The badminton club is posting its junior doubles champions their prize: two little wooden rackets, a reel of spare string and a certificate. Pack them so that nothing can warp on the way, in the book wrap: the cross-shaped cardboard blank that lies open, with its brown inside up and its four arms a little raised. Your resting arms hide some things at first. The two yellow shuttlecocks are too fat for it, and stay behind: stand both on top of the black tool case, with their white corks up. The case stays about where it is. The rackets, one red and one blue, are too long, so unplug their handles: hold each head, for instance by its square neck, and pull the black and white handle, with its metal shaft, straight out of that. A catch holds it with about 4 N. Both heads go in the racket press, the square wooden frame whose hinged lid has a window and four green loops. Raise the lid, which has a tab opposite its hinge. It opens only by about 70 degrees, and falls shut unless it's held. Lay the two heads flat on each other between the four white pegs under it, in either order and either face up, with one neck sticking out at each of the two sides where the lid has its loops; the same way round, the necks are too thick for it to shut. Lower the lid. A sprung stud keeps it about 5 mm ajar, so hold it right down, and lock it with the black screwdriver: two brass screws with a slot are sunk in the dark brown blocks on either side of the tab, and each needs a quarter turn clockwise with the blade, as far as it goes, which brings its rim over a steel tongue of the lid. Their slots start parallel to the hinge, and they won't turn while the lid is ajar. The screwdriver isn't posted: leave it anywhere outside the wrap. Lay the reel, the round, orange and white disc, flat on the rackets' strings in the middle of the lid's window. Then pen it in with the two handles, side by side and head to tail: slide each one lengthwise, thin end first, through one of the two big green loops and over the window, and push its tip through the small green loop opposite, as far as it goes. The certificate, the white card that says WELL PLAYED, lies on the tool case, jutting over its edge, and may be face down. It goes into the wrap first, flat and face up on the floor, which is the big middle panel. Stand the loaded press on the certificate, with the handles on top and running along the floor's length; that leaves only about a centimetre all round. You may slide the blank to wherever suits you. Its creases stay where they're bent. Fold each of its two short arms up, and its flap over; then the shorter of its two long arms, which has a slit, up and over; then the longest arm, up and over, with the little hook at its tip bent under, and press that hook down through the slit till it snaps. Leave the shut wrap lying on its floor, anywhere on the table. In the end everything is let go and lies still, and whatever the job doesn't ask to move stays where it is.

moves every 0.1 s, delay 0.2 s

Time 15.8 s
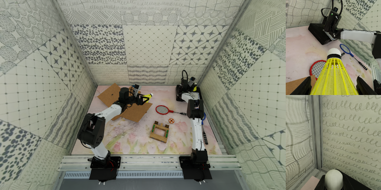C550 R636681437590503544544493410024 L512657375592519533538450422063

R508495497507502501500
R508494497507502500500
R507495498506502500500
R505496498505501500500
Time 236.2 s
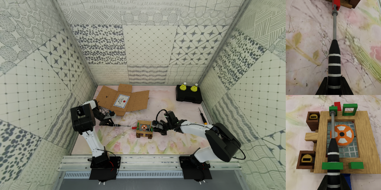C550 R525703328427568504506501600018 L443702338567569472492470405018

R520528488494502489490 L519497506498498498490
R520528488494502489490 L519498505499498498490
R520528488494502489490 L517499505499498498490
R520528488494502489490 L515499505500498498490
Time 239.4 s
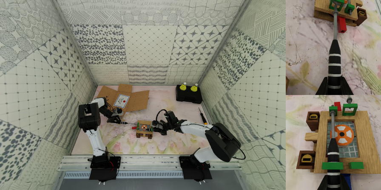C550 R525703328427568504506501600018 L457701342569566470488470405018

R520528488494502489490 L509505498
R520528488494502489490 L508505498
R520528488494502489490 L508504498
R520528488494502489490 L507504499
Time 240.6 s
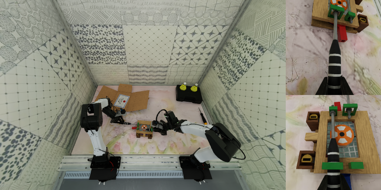C550 R525703328427568504506501600018 L464703341569565469486469406018

R520528488494502489490 L509501500
R520528488494502489490 L509501499
R520528488494502489490 L509501499
R520528488494502489490 L509501500
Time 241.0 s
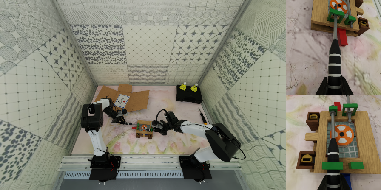C550 R525703328427568504506501600018 L466702341569565468486469406018

R520528488494502489490 L509501500
R520528488494502489490 L509501500
R520528488494502489490 L510501500
R520528488494502489490 L509501500
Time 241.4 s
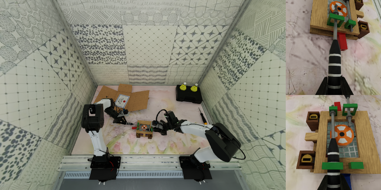C550 R525703328427568504506501600018 L469702340569565468486469406018

R520528488494502489490 L509502500
R520528488494502489490 L509502500
R520528488494502489490 L509501500
R520528488494502489490 L510501500
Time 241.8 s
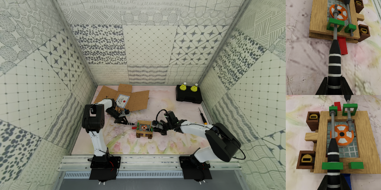C550 R525703328427568504506501600018 L471702340569565468487468406018

R520528488494502489490 L510501500
R520528488494502489490 L509501500
R520528488494502489490 L509501501
R520528488494502489490 L509501501
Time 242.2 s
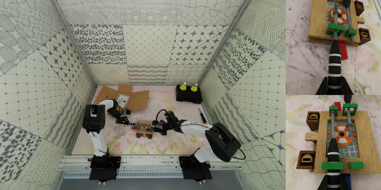C550 R525703328427568504506501600018 L474702340569565468487468406018

R520528488494502489490 L509501501
R520528488494502489490 L510501500
R520528488494502489490 L510501500
R520528488494502489490 L509501501
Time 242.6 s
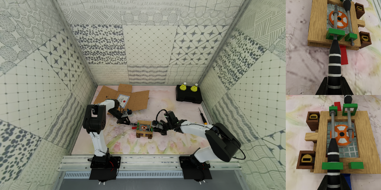C550 R525703328427568504506501600018 L476702340569565468487468406018

R520528488494502489490 L509501501
R520528488494502489490 L509501501
R520528488494502489490 L508501500
R520528488494502489490 L508501500
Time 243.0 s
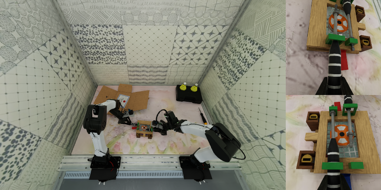C550 R525703328427568504506501600018 L479702339569565468487468406018

R520528488494502489490 L509501500
R520528488494502489490 L507501501
R520528488494502489490 L507501501
R520528488494502489490 L505501501
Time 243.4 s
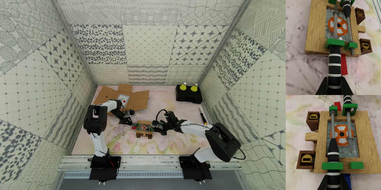C550 R525703328427568504506501600018 L481702339568565468487468406018

R520528488494502489490 L504501501
R520528488494502489490 L504501501
R520528488494502489490 L503501501
R520528488494502489490 L503501501
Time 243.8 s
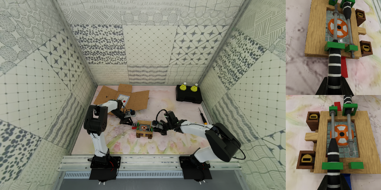C550 R525703328427568504506501600018 L481702339569566468487468406018

R520528488494502489490 L502501501
R520528488494502489490
R520528488494502489490
R520528488494502489490
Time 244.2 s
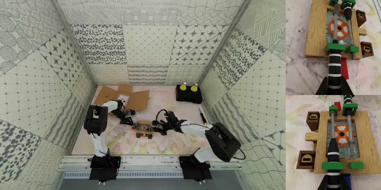C550 R525703328427568504506501600018 L482702339569565469487469406018

R520528488494502489490
R520528488494502489490
R520528488494502489490
R520528488494502489490
R520528488494502489490 L500500500500499500490
R520528488494502489490 L501499500
R520528488494502489490 L502499500501497499490
R520528488494502489490 L502499501
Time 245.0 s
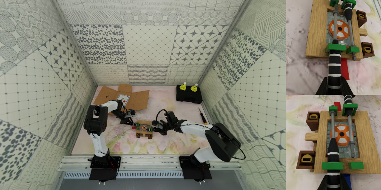C550 R525703328427568504506501600018 L482702339570565470488469406018

R520528488494502489490 L502499500
R520528488494502489490 L503500502
R520528488494502489490 L504500501
R520528488494502489490 L505500501
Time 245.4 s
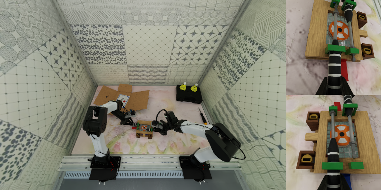C550 R525703328427568504506501600018 L483702339570565471489470405018

R520528488494502489490 L505500501
R520528488494502489490 L504500501
R520528488494502489490 L504500501
R520528488494502489490 L506500501
